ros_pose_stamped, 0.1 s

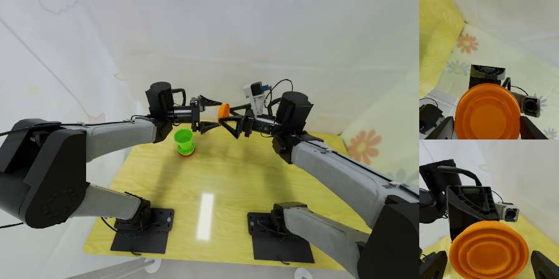R 289 -51 234, 38 92 -11, 85 -39 -35, 91. L 297 -20 231, 11 -99 -7, 47 -1 88, 69. Camera -45 -15 575, 57 5 -82, 5 -100 -3
right_pose: {position: {x: 0.2887, y: -0.0506, z: 0.2338}, orientation: {x: -0.682, y: -0.296, z: -0.482, w: 0.464}}
right_gripper: {position: 0.0914}
left_pose: {position: {x: 0.2969, y: -0.0198, z: 0.2310}, orientation: {x: 0.700, y: 0.213, z: -0.125, w: 0.670}}
left_gripper: {position: 0.0690}

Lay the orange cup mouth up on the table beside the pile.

right_pose: {position: {x: 0.2882, y: -0.0500, z: 0.2348}, orientation: {x: -0.681, y: -0.298, z: -0.480, w: 0.465}}
right_gripper: {position: 0.0867}
left_gripper: {position: 0.0642}
